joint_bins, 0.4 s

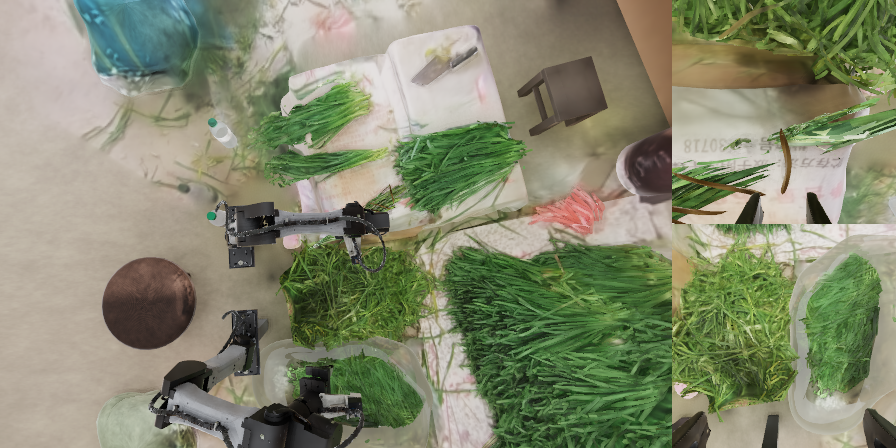R joints -13 78 98 -84 -6 -12, 278 -225 580, 45 -1 -89, -1 -100 0, 93. L joints 0 112 85 -63 0 83, 364 176 342, 0 0 -100, -99 -11 0, 28. Camera 305 109 1439, 2 7 -100, 100 -7 1

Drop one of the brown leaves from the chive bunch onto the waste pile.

128 128 128 128 128 128 255 128 127 121 134 128 128 75
